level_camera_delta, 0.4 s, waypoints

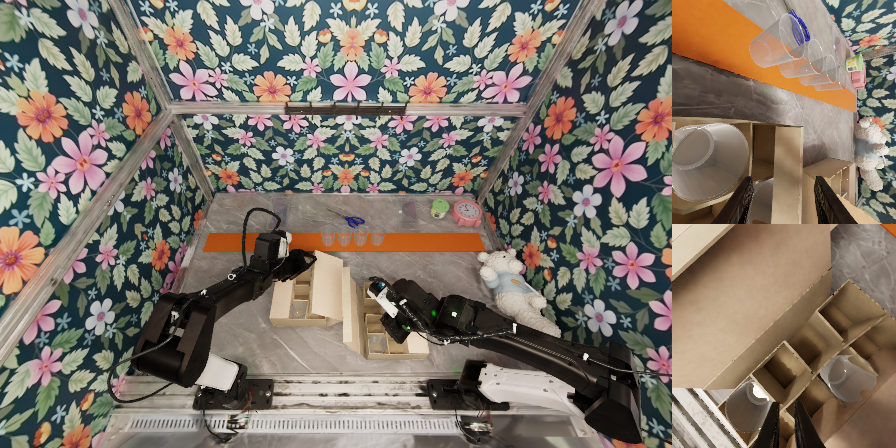R 132 746 280, -39 86 33, 69 3 72, 11. L -84 769 469, 63 58 51, 66 -75 3, 44. Camera 883, 0 78 63, 100 0 0

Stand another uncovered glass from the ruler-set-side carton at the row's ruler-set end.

R500539476500504496499 L500497503503501499501
